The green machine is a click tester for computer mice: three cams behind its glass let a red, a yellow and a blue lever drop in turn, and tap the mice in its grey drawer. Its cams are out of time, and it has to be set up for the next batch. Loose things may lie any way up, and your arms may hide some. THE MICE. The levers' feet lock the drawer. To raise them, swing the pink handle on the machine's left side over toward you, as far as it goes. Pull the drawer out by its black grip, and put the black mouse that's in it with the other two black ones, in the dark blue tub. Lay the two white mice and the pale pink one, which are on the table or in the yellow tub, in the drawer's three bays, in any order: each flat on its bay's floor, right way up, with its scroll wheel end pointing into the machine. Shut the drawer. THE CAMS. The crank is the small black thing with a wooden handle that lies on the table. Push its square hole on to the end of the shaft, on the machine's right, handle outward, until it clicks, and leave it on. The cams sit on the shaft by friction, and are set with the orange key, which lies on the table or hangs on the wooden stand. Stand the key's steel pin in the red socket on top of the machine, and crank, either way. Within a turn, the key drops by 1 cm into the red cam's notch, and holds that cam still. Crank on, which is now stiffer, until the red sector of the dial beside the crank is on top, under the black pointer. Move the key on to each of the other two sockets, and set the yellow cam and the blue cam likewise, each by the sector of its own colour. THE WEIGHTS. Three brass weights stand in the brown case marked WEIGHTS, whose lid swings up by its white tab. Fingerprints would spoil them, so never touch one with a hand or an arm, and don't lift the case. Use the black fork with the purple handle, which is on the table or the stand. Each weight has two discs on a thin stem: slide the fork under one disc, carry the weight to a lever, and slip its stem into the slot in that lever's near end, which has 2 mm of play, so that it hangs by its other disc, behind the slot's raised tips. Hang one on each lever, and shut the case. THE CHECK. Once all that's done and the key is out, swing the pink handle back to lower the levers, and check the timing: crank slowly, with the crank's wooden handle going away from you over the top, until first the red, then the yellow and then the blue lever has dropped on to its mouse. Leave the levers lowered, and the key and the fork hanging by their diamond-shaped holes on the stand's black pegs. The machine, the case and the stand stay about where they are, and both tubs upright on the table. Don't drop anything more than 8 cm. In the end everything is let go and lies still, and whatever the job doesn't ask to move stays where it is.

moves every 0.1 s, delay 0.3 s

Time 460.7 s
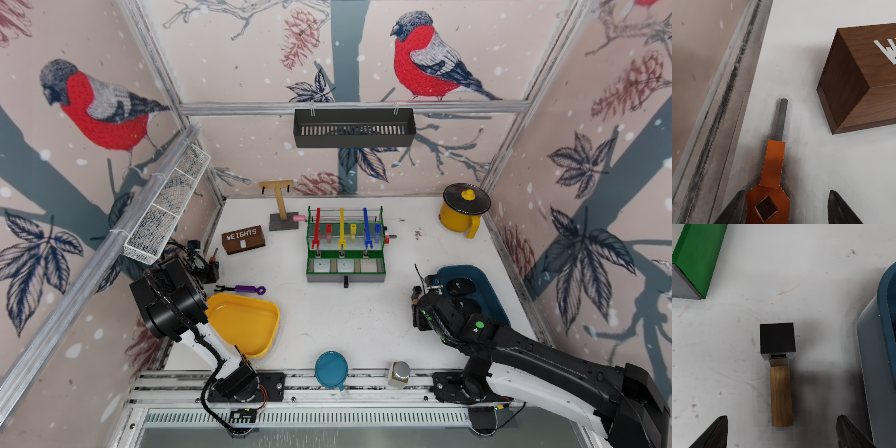C550 R568701337492572569599500511065 L388708376492557582599497511050

L501491510506506502500
L501491510506506502500
L501491510506506502500
L501491510506506502500
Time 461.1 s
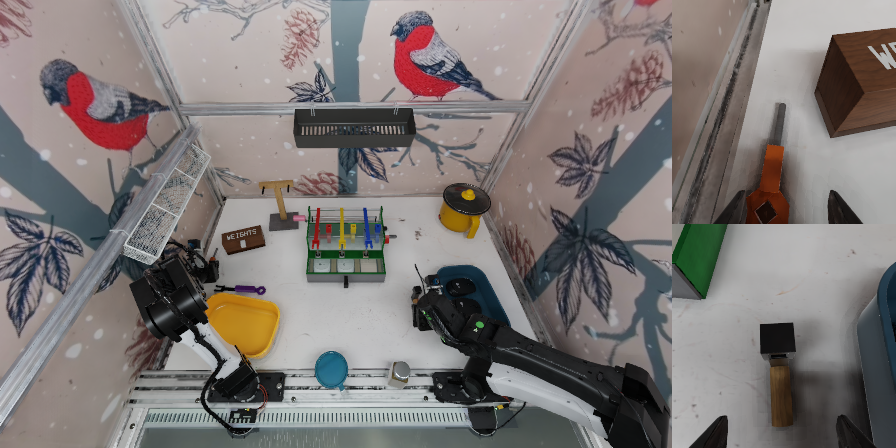C550 R568701337492572569599500511065 L388707376492557582599498511050

L501491510506506502500
L501492508505505502500
L500493506504503501500
L500495503502502501500
L499497502
L499498501
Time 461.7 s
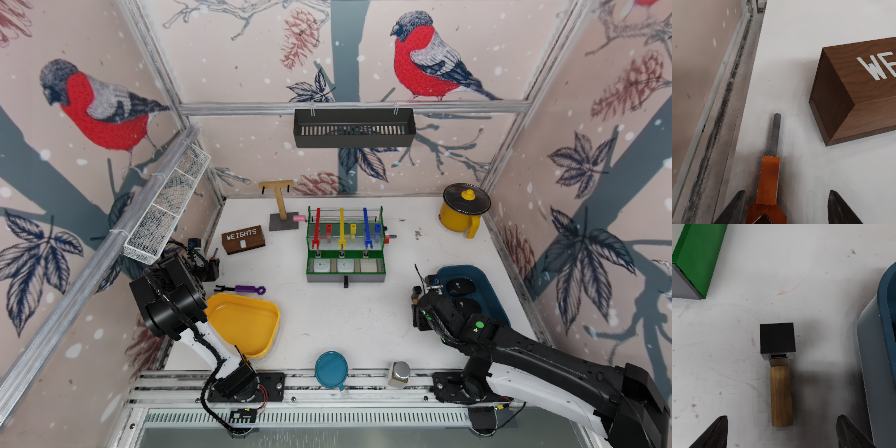C550 R568701337492572569599500511065 L388706379495553585600499506050

hold
hold
hold
L496506499501501501500
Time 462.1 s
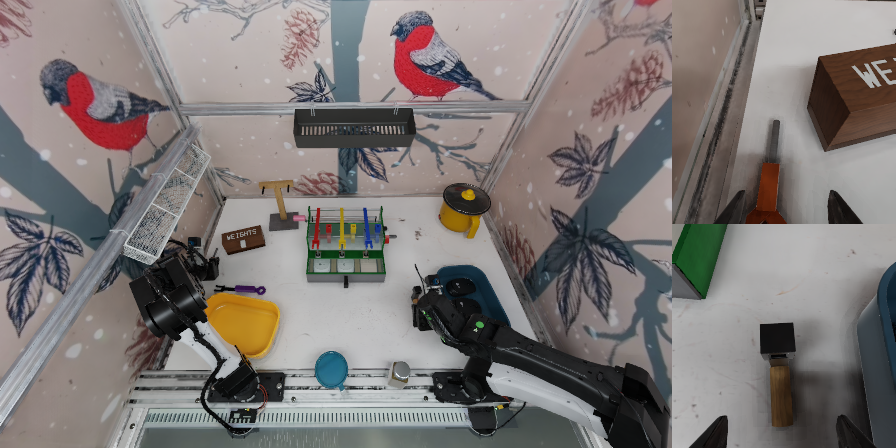C550 R568701337492572569599500511065 L388705379496553585600499505050

L492512498501502502500
L490516497501503503500
L491514498501503504500
L493507501502503504500
L495504502502503504500
L497504502502502503500
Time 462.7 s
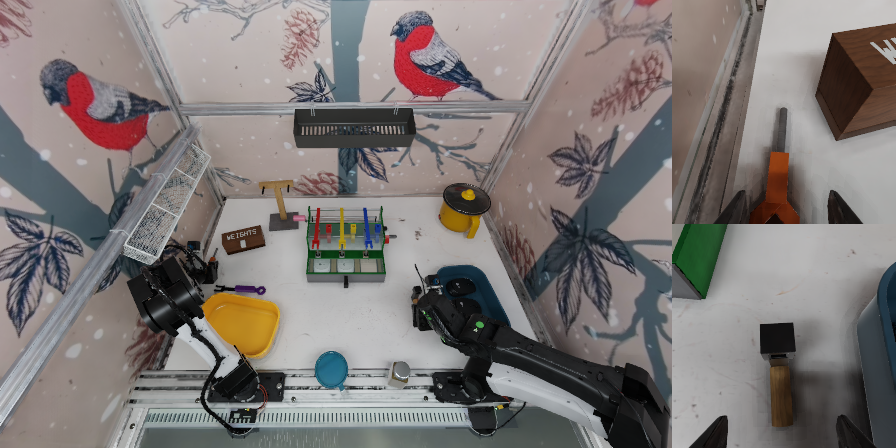C550 R568701337492572569599500511065 L386711377496553584600500504050

L498506501
L499507501
L500508500
L500508500
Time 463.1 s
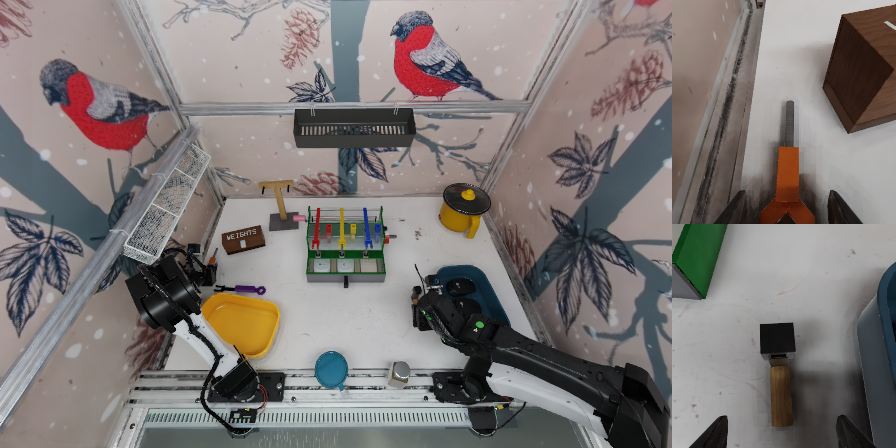C550 R568701337492572569599500511065 L384713378497552585600503502050

L501505500
L501504499
L501504498
L502504498
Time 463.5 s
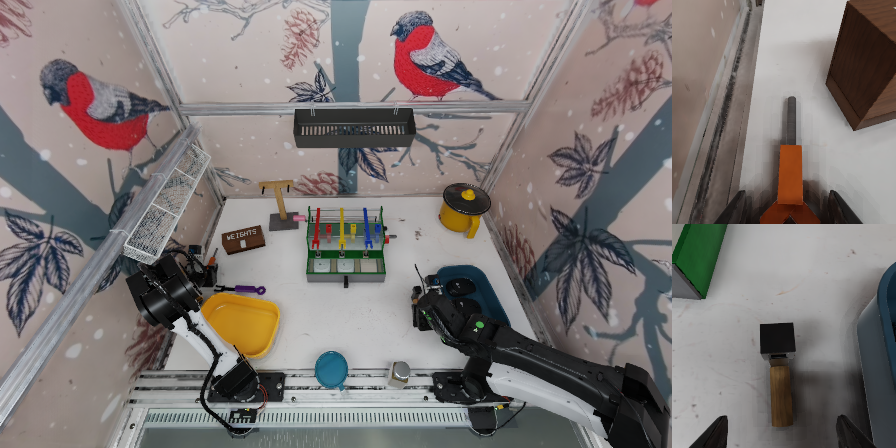C550 R568701337492572569599500511065 L384714378497551586600504502050

L502504498
L502504498
L502504498
L502504498
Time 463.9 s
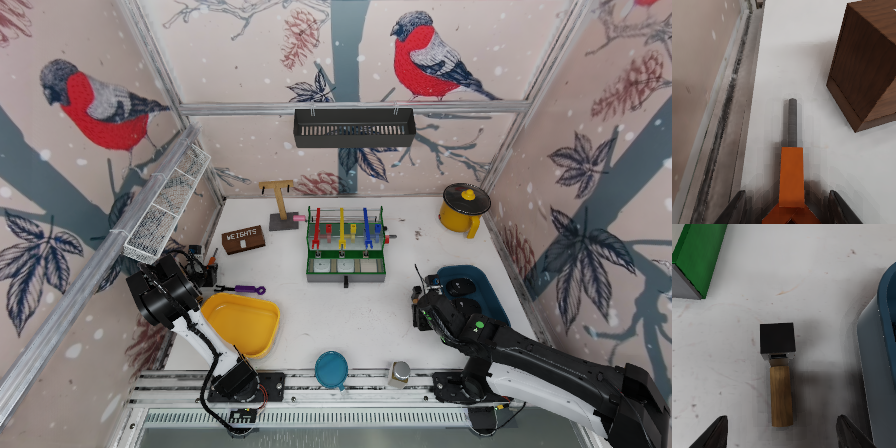C550 R568701337492572569599500511065 L384714379496551586600504502050

L502504498
L502504497
L502504497
L502504497
L502504497
L502504497
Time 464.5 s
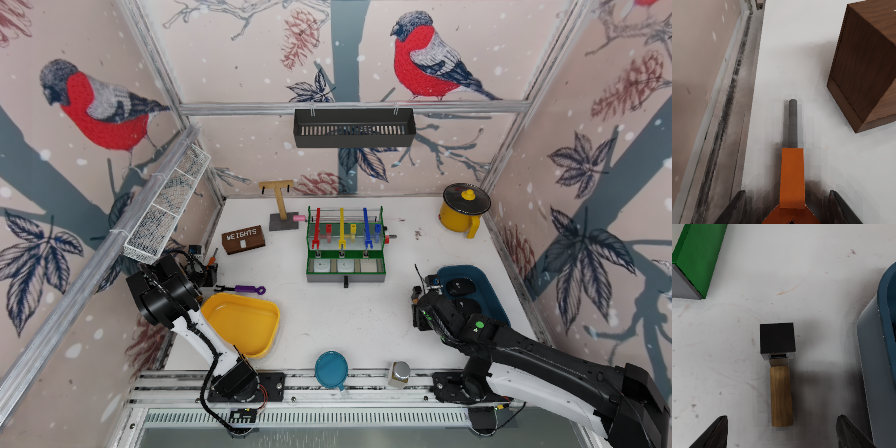C550 R568701337492572569599500511065 L384714379496551586600504502050

L502504497
L502504497
L502504497
L502504498
L502504498
L502504498
L502504498
L502504498
